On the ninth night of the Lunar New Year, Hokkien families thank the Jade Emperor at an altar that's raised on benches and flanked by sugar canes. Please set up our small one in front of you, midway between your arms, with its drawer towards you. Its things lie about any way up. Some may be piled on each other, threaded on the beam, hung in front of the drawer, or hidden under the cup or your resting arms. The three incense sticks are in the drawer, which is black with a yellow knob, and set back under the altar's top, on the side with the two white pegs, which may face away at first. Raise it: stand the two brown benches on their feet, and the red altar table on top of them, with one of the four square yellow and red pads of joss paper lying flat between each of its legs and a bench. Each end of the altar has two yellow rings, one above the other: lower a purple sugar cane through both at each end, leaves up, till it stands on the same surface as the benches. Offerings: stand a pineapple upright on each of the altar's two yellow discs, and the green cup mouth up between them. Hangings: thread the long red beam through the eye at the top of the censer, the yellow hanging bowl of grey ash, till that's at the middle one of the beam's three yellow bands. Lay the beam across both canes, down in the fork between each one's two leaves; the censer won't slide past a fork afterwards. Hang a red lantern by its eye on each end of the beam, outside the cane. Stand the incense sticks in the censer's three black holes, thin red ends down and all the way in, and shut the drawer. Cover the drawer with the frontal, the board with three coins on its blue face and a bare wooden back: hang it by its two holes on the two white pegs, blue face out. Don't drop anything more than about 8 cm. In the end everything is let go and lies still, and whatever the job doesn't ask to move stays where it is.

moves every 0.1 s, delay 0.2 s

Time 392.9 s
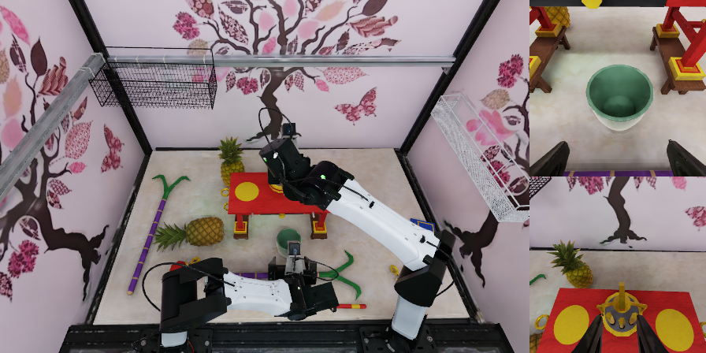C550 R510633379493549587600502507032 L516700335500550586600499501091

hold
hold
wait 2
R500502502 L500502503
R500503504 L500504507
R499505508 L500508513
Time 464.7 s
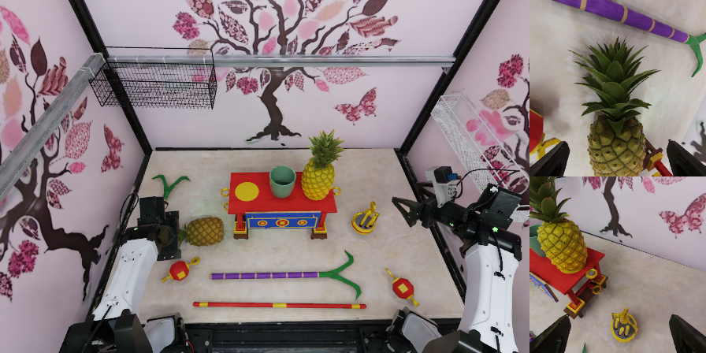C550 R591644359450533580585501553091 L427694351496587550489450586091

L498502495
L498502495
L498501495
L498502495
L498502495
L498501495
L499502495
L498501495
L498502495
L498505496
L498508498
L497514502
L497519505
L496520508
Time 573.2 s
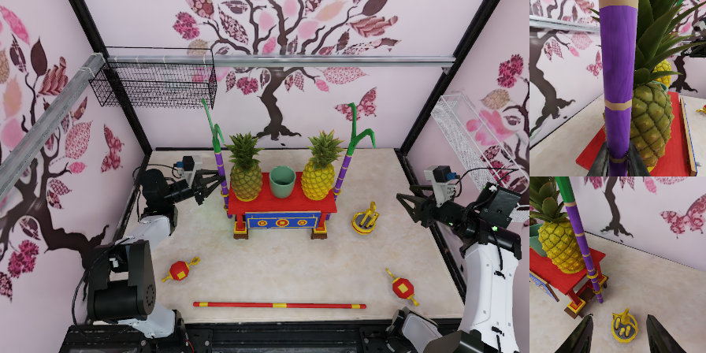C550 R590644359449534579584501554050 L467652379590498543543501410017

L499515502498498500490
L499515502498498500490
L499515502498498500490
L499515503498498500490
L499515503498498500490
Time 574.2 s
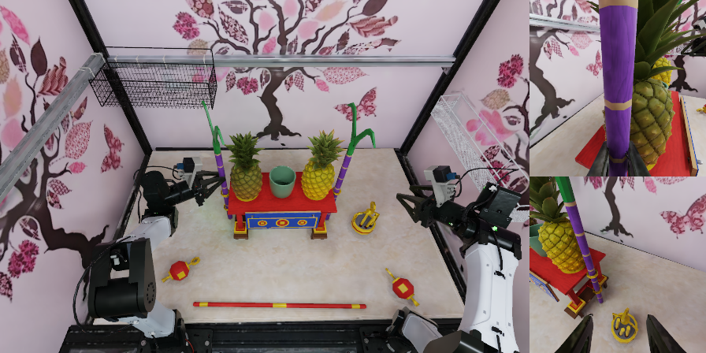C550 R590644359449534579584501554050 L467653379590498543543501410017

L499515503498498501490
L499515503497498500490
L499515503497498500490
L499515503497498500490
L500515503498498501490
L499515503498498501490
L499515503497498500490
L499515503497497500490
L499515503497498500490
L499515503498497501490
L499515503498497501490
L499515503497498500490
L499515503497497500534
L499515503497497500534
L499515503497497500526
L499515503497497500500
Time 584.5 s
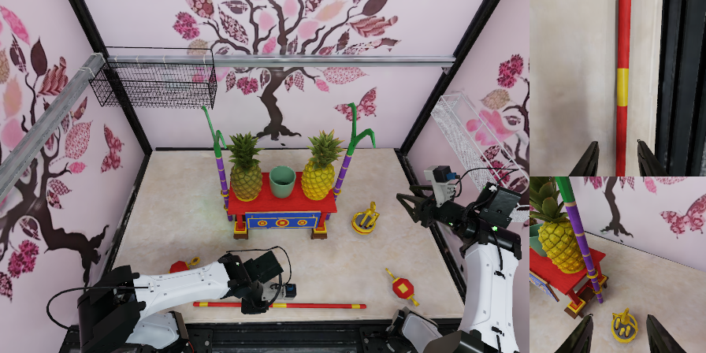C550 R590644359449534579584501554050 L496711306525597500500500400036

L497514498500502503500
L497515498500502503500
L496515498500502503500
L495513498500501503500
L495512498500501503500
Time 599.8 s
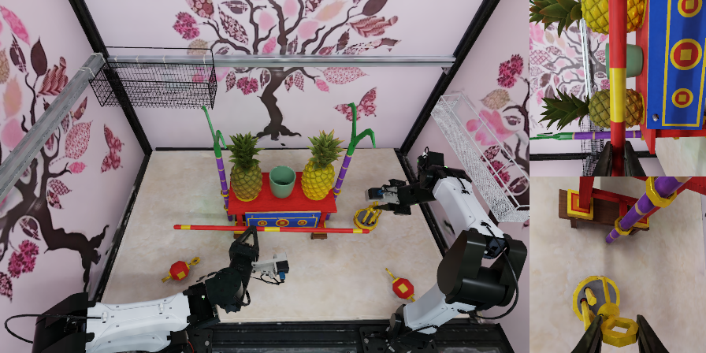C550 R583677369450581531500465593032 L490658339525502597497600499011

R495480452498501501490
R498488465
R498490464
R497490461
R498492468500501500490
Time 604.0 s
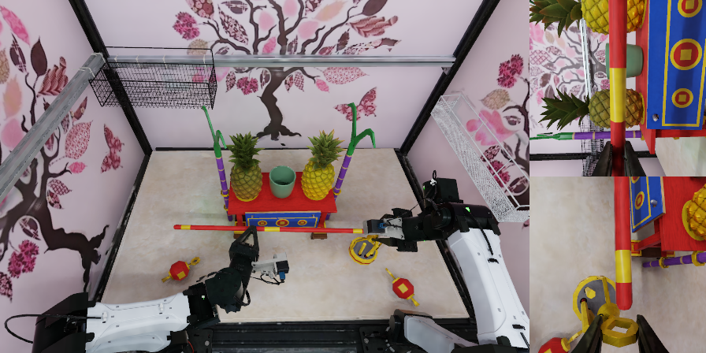C550 R570664338449580532502464593032 L490658339525502597497600499011

R499498501
R499498501
R499498501
R499498501
R499498501
R499498501
R499498501
R499498500
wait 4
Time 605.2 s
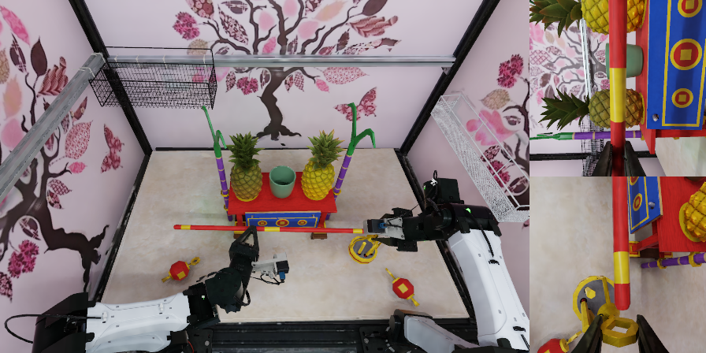C550 R570664338448579532503464593032 L490658339525502597497600499011

R499499500
R497499500
R495499501
R493498501500501500490
R493499501
R495499501
R499500502
hold
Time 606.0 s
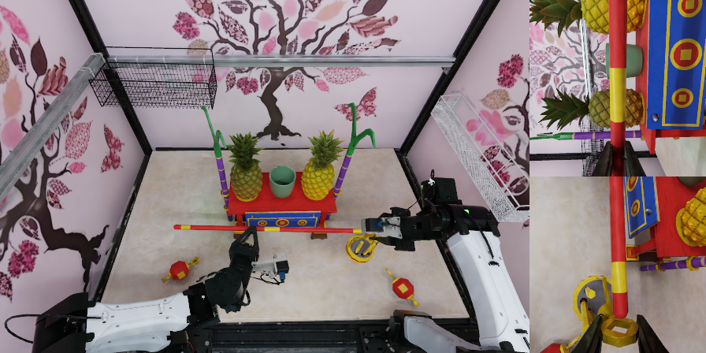C550 R568663338447578533504464593032 L491658339525502597497600499011

hold
R501502501
R501502501
R501502501
R501502501
R501502500
R501502500
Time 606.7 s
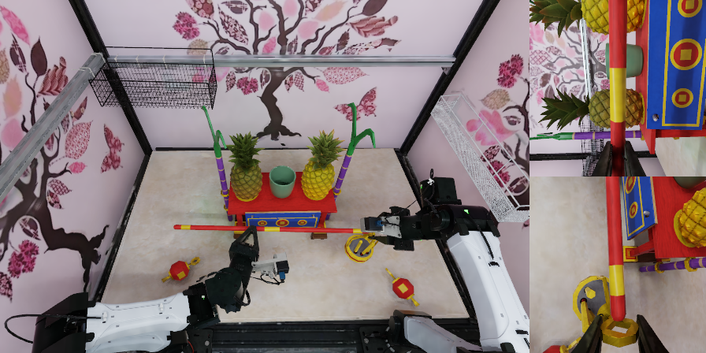C550 R568663339447578533505464593032 L491658339525502597497600499011

R502502500
R502502500
R502502500
R502502500
R502502500
R501502500
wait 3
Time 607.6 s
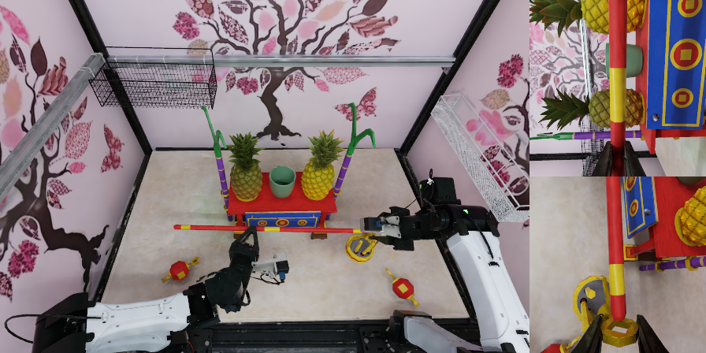C550 R568663339448579533505464593032 L491658339525502597497600499011

hold
hold
R499501499
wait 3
R500502500
hold
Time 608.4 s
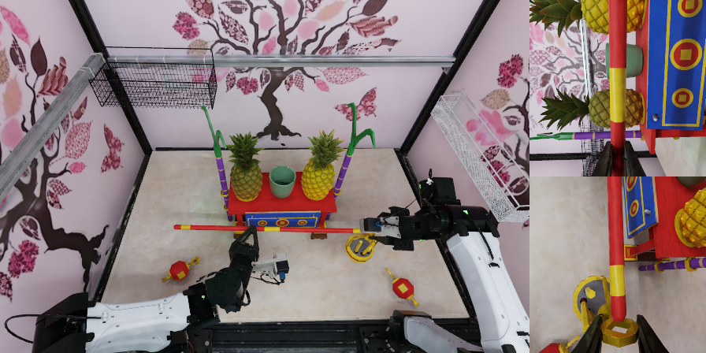C550 R568663339449579534504463593032 L491658339525502597497600499011

R500502500
R500502500
R500502500
R500502499
R500502499
R500502499
R500502499
R500502499
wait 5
R498500500499500501490
R497500500
R495500500
R494500500
R494500501
R495500502
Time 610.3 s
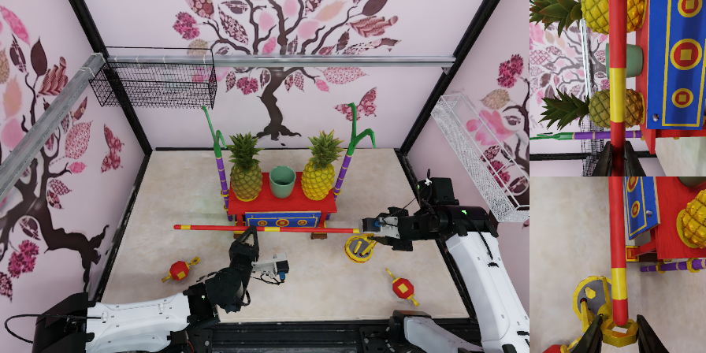C550 R566663338448579532504464593032 L491658339525502597497600499011

R495500502
R495500502
R493499501
R492498501
R494498501
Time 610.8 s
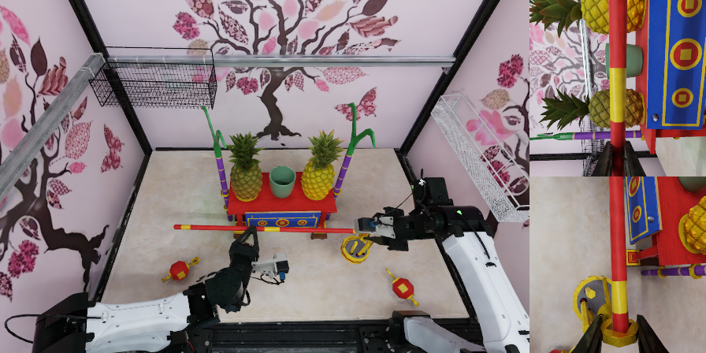C550 R564664338448579532504465594032 L491658339525502597497600499011

R495498501
R495499502
R494498502
R494498502
R495498502
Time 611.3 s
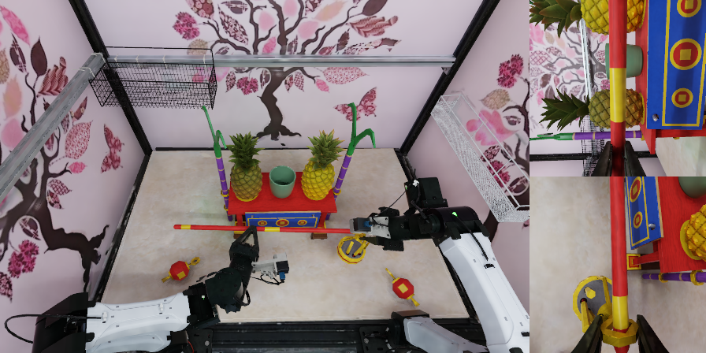C550 R561664338448579531503465594032 L491658339525502597496600499011

R497498502
R499498502
R500498502
R500498502
R500498501
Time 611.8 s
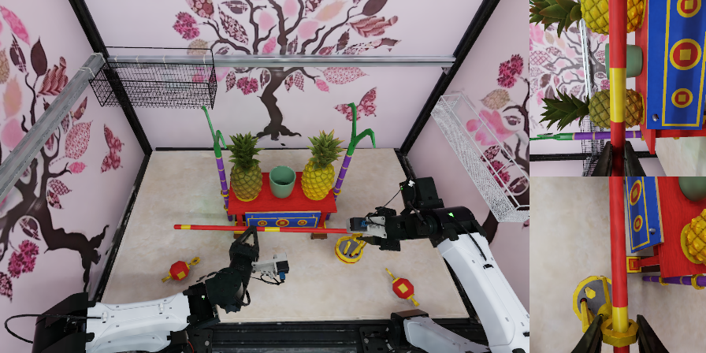C550 R560664338448579532504466594032 L491658339525502597497600499011

hold
hold
hold
hold
R497499501
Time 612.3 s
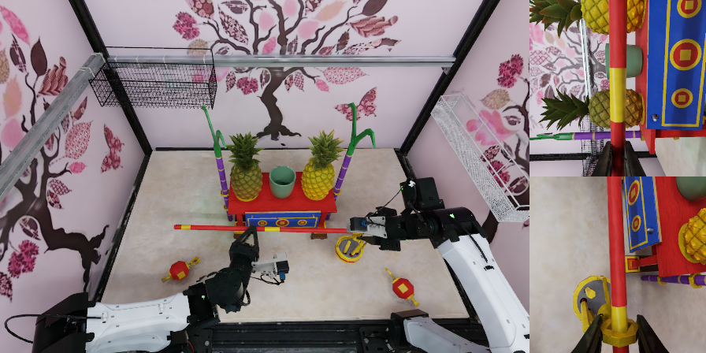C550 R560663339448579533505465593032 L491658339525502597497600499011

R494500501
R486499500
R480499501
R475498502
R475499503
R474499504499503501490
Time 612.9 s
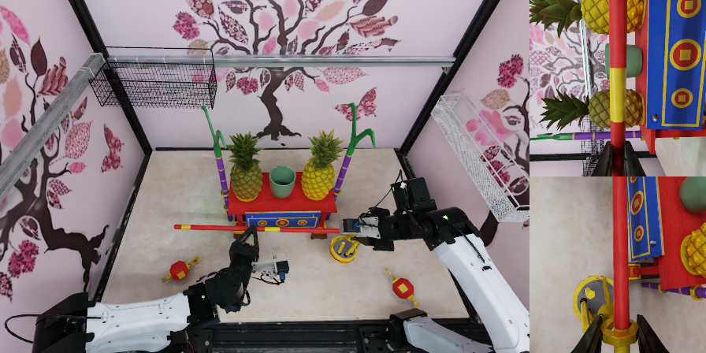C550 R553663338447579532501464593032 L491658339525502597497600499011

R473500504498504501490
R472500505498504501490
R472499505499504500490
R472497506499504501490
R472495506500504501490
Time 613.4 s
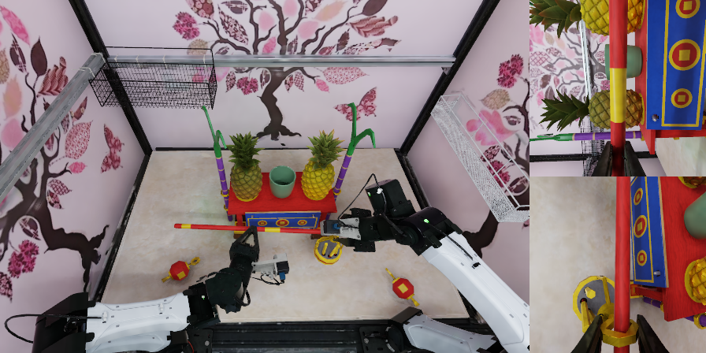C550 R543664337447579531501464593032 L491658339525502597496600499011

R471493507500504501490
R470493506501503501490 L500498500
R470493506501503501490 L500498500
R470493506501503502490
R470493506500503502490 L500498500
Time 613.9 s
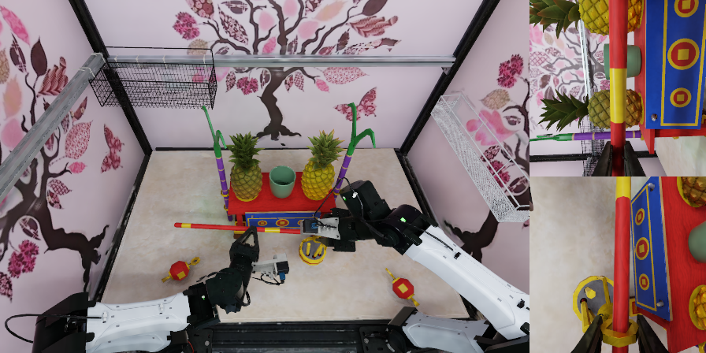C550 R530664337448580531502465594032 L491658339525502597496600499011

R469494506 L500498500
R468494506 L501498500
R468494505 L501498500
R468494505 L501498500
R468494505 L501498500
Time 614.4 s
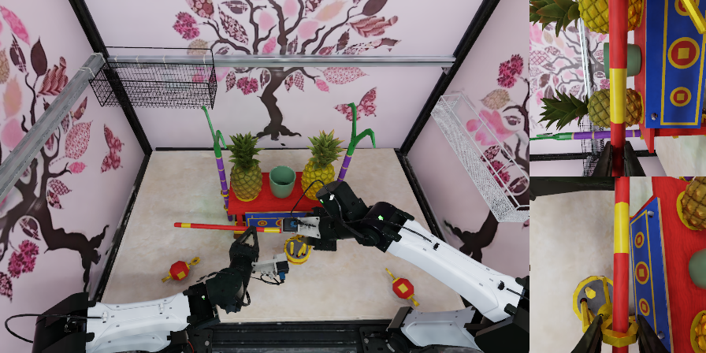C550 R520663338448580531503466594032 L490658339525502597496600499011

R477495505 L501498500
R480495504 L501498500
R482495504 L502498500
R480495504 L502498500
R480496504
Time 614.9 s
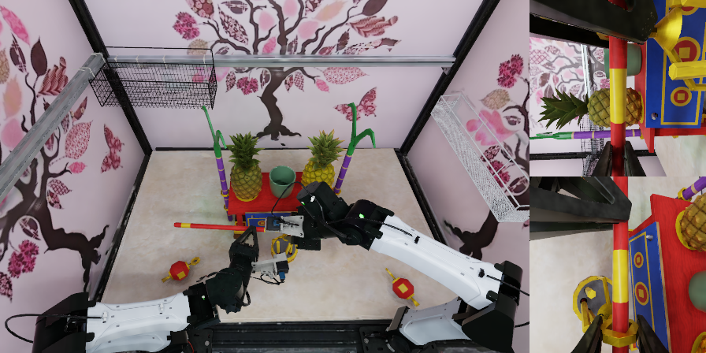C550 R510663338448579531504465594032 L490658339524502597496600499011

R485496503
R486497503
R487497503
R485497503
R487497503
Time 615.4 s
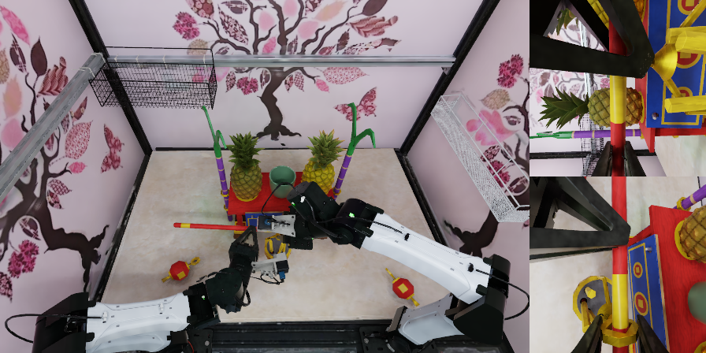C550 R506662338448579532504465594032 L490658339524502597497600499011

R487497503
R487497503
R488497503
R491498503
R493498503
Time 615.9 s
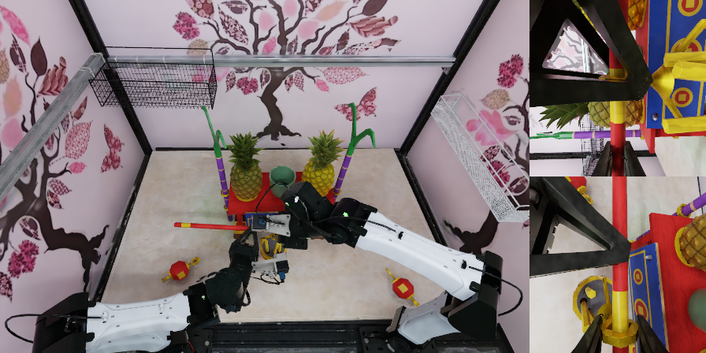C550 R503662339448579532504465594032 L490658339525502597497600499011

R494498503
R494498503
R494498503
R494498503
R495498503
R497498502
R498498502
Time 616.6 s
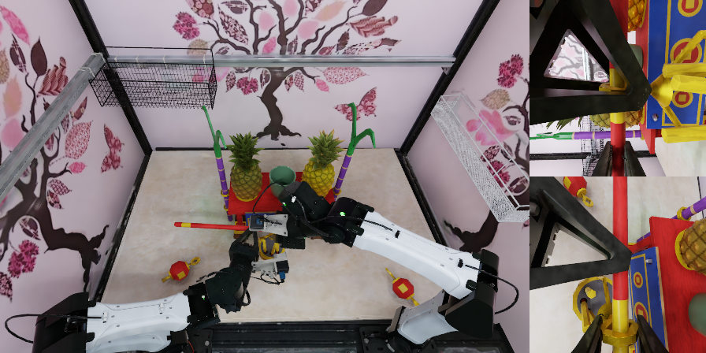C550 R502662339448579532504465594032 L490658339525502597497600499011

R499498502
R499499502
R499499502
R499499502
R499499502
R500499502
R500499502
hold
R500499502
hold
R500499502501500500523
R500499502501500500523
R500499502501500500520
hold
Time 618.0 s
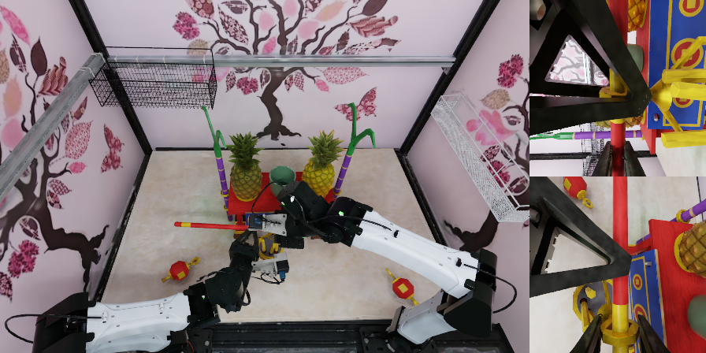C550 R501661339447579532504465594054 L490658339525502597497600499011

R502502500
R502502500
R502502500
R502501500
R504499499
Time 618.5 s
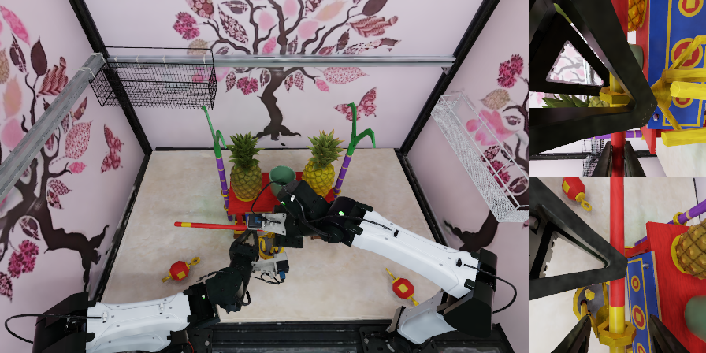C550 R501661339447578532504464593054 L490658339525502597497600499011

R505497498
R507493496
R510490495
R515486492
R518483490
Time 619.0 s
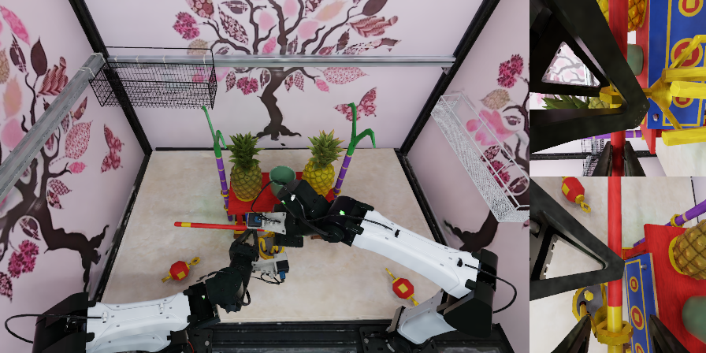C550 R500659339446578533505464593054 L490658339525502597497600499011

R525477488498500499500
R531472487497500500500
R540473489495500502500
R548478493492500504500
R547485494491500504500
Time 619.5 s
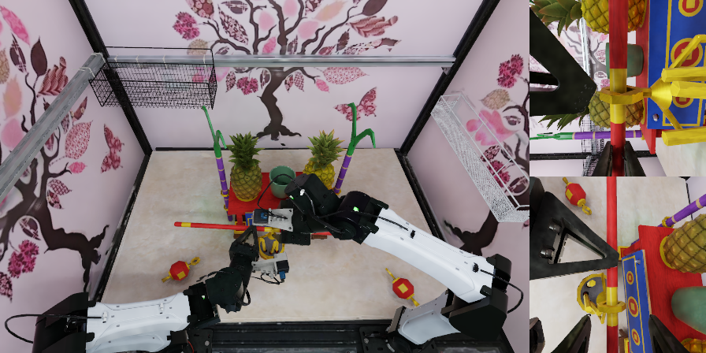C550 R506650338445577533507465593054 L490658339525502597497600499011

R546492493491499506500
R544497491490499506500
R544502492490499506500
R543503494491500507500
R542505494492501508500
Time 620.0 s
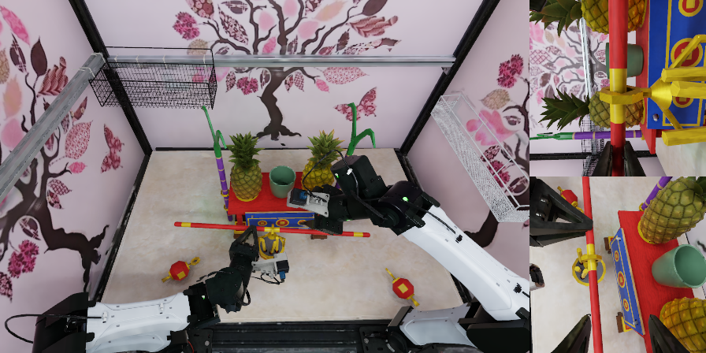C550 R525643342440573533518471594054 L490658339525502597497600499011

R536506493493501508500
R535505494495503509500
R535504495496505511500
R531504496497505510500
R530502499499506511500
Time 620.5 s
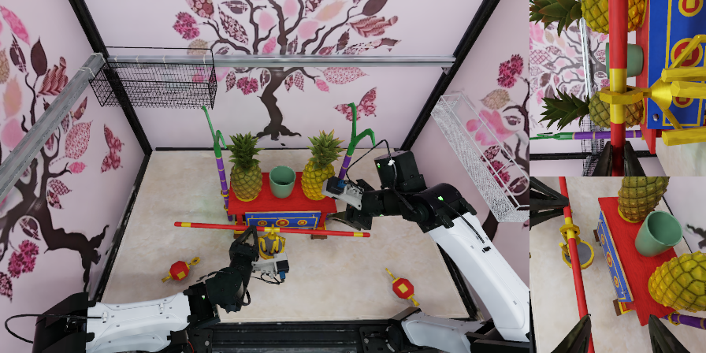C550 R540643345437568537530477593054 L490658339525502597497600499011

R530501501500507512500
R527502501501507511500
R528500503502509512500 L500497499
R529499504504510513500 L500493499
R524499503503508511500 L500492499
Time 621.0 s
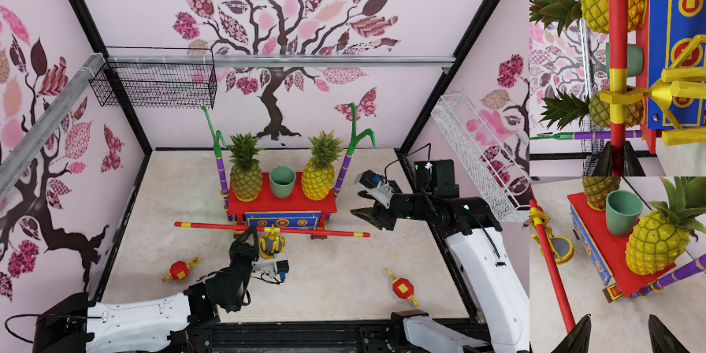C550 R557644349437560549550482585054 L490658339525502597497600499011

R525498504503509512500 L500479499500500500490
R526498506503511514500 L501469498
R521500503501509513500 L501472497
R523499504502510514500 L501470497
R525497506503510515500 L501472497499498503490
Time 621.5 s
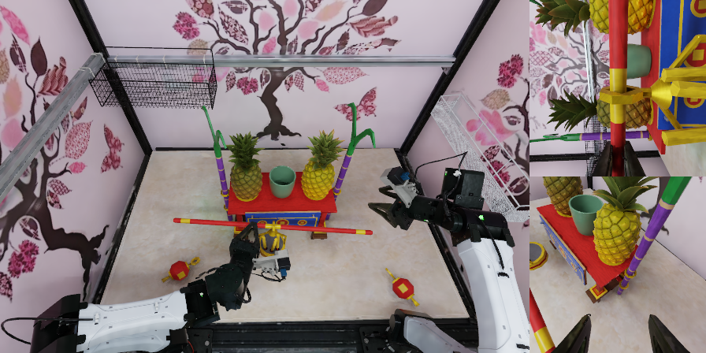C550 R572643354443550565568485572054 L491649339525501597498600499011

R521499503502508513500 L500478498499498503490
R521499504502508512500 L500472496
R521500504503507513500 L501471496499498503490
R524503504502508513500 L503464495499498502490
R522504504501507512500 L504459495500497501490
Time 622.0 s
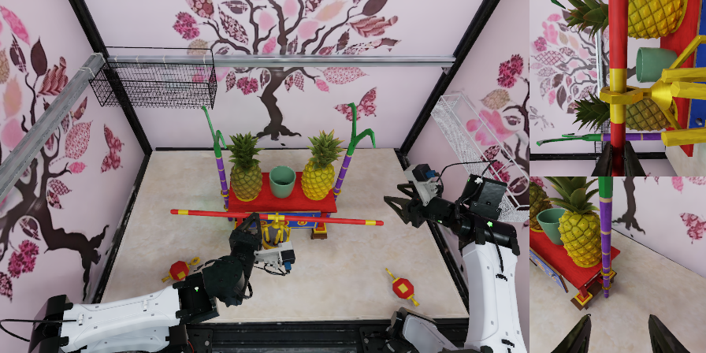C550 R583642358447540575580492560054 L493638338525501597497600499011

R512502502500503509500 L504462495499497502490
R506503501499501507500 L505465495499497504490
R501504498499499505500 L505465495499497504490
R498504496499499504500 L505465495499497504490
R497504496499499504500 L505465497499497504490
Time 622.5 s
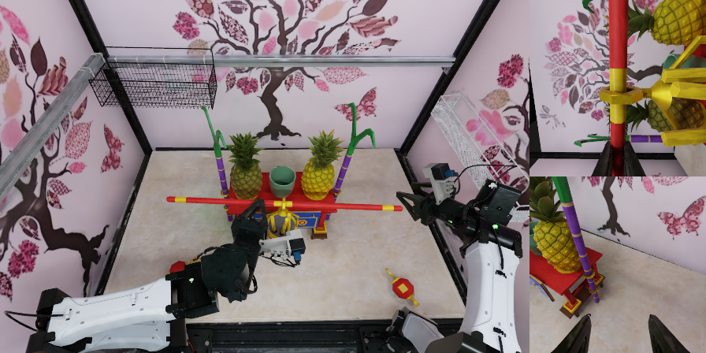C550 R591643360452535580585497553054 L496618335525500597500600500011

R497504496499499504500 L504465499499496504490
R496505495499498504500 L504465503499496504490
R496505495498498503500 L504465504499497504490
R496506495498498503500 L503466509499497504490
R497506495498498503500 L502468513499498505490
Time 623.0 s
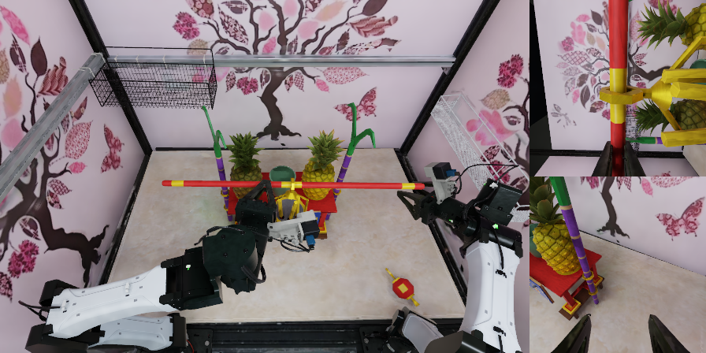C550 R591642361451534580585497552054 L500600335522500597501600500011

R496506495498498503500 L500473518499497505490
R496506495498498503500 L501478521499498505490
R496506494498499503500 L503485521499500505490
R496506494498499503500 L505489522499501505490
R496506494498498503500 L506492523499502505490
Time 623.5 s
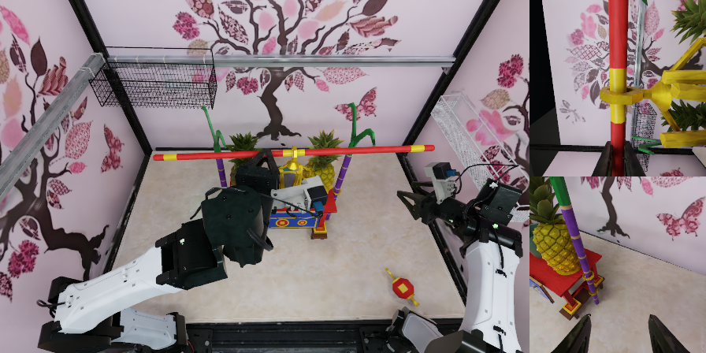C550 R591642361451534580585498552054 L499585342517499599502600501011

R496506494498498503500 L506493525499502504490
R496506494498498503500 L506494527499503503490
R496506494498499503500 L506495527499503503490
R496506494498499503500 L507497528499504502490
R497506495498499503500 L507498528499504502490
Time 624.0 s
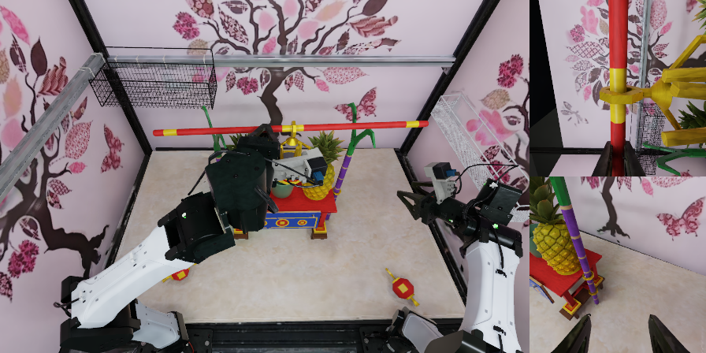C550 R591642361451534580585498553054 L498580352515500599500600500011

R497504495499499502500 L507500528499504502490
R497504495499499502500 L507501529499504501490
R497504495 L507503529498503501490
R497504495 L507504529498503500490
R497504495 L507509529497503500490
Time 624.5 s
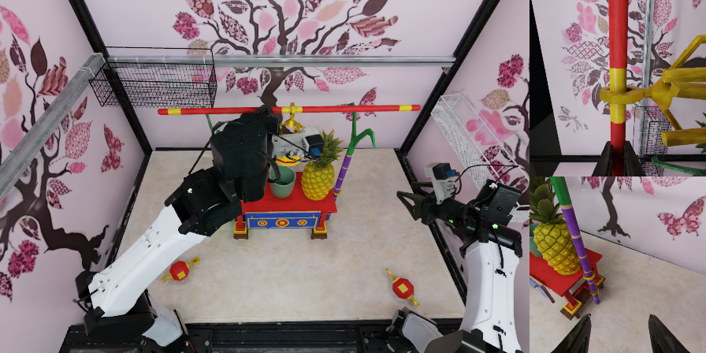C550 R591643361451534580585498553054 L499579363516501599498600500011

R497503496 L507515529496504499490
R498502497 L507520527497503499490
R498502498 L508524526497503497490
R499502498 L505522518499503496490
R499502499 L501519512500503494490
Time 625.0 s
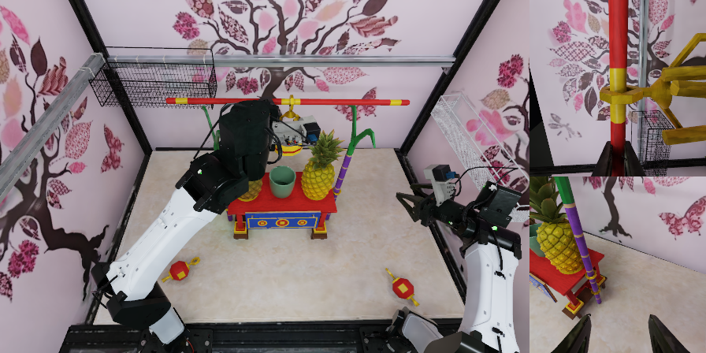C550 R590643360450534580585499553054 L499584375516505599496600495011

R499502499 L498516506501503493490
R499502499 L494508500503502492490
R499502499 L492495496505501491490
R499502499 L493493496506501491490
R499502499 L494495497505500492490
